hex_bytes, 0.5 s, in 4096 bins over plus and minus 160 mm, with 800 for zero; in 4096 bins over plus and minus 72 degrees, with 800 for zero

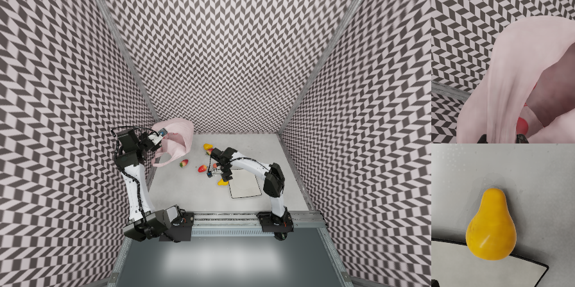R 49 777 354, -5 100 0, -36 -2 93, 92. L -313 487 458, 17 34 92, 56 74 -37, 18. Camera 900, 0 78 63, 100 0 0

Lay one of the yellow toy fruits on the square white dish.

7EF7F87F980080C809000800800800800800800FFF
